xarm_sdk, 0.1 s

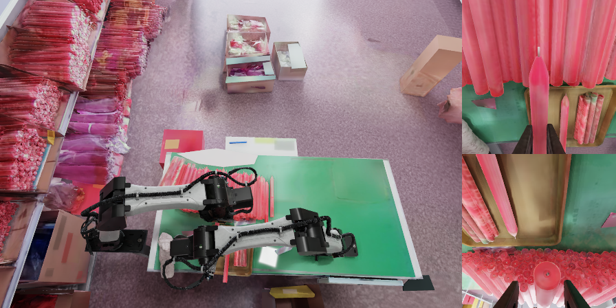R 16 18 99, 35 -5 -94, 11 99 -1, 41. L 74 14 110, 0 2 -100, -10 -99 -2, 13. Camera -126 -25 967, 46 0 -89, 2 -100 1
right.set_servo_cartesian([16.2, 18.0, 98.6, -179.3, 20.6, 174.0])
right.set_gripper_position(371)
left.set_servo_cartesian([73.5, 14.3, 110.4, -179.1, 0.1, -6.0])
left.set_gripper_position(117)

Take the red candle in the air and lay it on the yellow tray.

right.set_servo_cartesian([15.3, 18.0, 101.8, -179.7, 20.5, 174.0])
right.set_gripper_position(365)
left.set_gripper_position(90)
